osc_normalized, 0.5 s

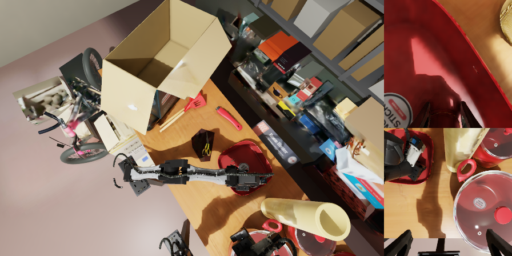R 279 -281 304, 46 -1 -89, -1 -100 1, 93. L 474 -153 17, 41 -33 -85, -62 -78 0, 39. Camera 207 -24 1032, 19 27 -94, 81 -58 0

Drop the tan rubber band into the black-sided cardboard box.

[0.000, 0.000, 0.000, 0.000, 0.000, 0.000, -1.00, -0.023, 0.018, 0.210, 0.032, 0.050, -0.022, -0.44]
